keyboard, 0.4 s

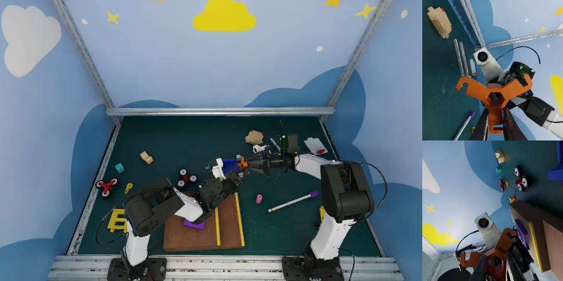R 134 731 472, -99 14 -2, 13 94 -33, 24. L 121 734 441, 72 1 70, 12 -99 -12, 16. Camera 892, -1 78 63, 100 1 0

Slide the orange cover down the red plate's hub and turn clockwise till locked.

R> f1 s1 x24 L> s1 z21
